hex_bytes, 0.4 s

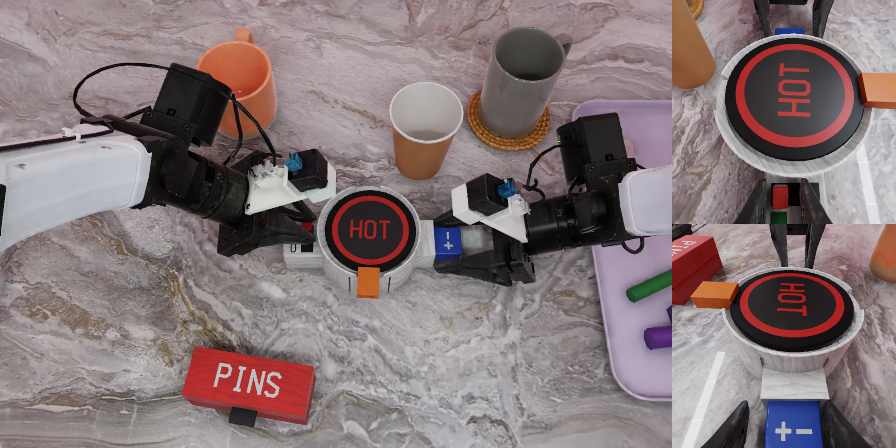R 109 696 320, -90 43 1, 0 -3 100, 53. L -53 675 334, 73 69 -1, -2 1 -100, 24. Camera 723, -2 89 45, 100 2 0

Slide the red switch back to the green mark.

8917F770A7FB80A7FE6DB8828177087F97FE7F9BDE
